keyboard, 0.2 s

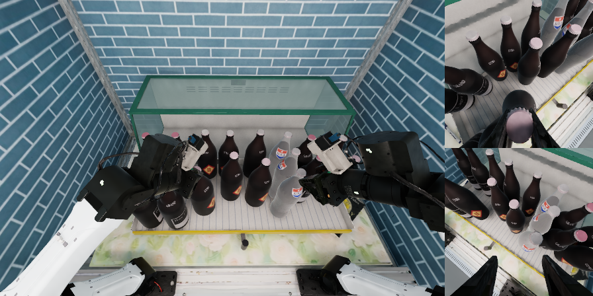R 234 411 255, -39 71 58, 82 -1 57, 59. L -68 459 295, 44 69 58, 80 0 -60, 26. Camera 798, 1 76 65, 100 -1 0

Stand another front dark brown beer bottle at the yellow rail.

L> d1 f2 s6 e1 x26
